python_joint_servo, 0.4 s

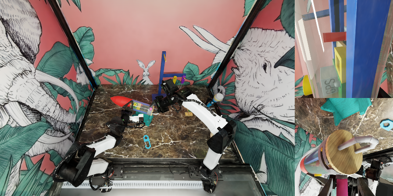R joints 36 104 106 -62 -31 102, 308 21 255, 5 66 -75, -83 -38 -40, 36. L joints -22 75 21 58 -6 101, 357 163 230, 95 -32 7, 12 14 -98, 71. Camera -106 52 886, 62 0 -78, 0 -100 0
right.servo_j([0.635, 1.813, 1.847, -1.074, -0.539, 1.781])
right.gripper.move(0.036)
left.servo_j([-0.392, 1.301, 0.365, 1.019, -0.105, 1.758])
left.gripper.move(0.071)

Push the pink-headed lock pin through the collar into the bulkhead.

right.servo_j([0.598, 1.713, 1.889, -1.118, -0.438, 1.605])
right.gripper.move(0.048)
left.servo_j([-0.387, 1.303, 0.363, 1.018, -0.096, 1.761])
left.gripper.move(0.030)
